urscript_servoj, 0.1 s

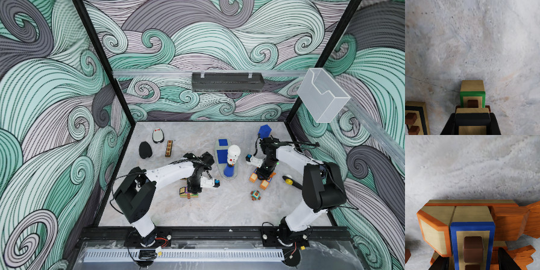R joints 8 97 62 -55 0 -43, 288 -264 46, 2 0 -100, 77 -64 1, 48. L joints -45 96 66 -60 0 44, 197 99 66, 1 0 -100, -100 0 -1, 31. Camera -138 68 869, 66 -1 -75, 0 -100 0
servoj([0.1426, 1.6918, 1.0834, -0.9513, 0.0004, -0.7479]) # right
rq_move(131) # right
servoj([-0.7887, 1.6715, 1.1531, -1.0556, -0.0047, 0.7749]) # left
rq_move(175) # left

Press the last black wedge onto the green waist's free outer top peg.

rq_move(132) # right
servoj([-0.7899, 1.6829, 1.1514, -1.0521, -0.0078, 0.7650]) # left
rq_move(255) # left
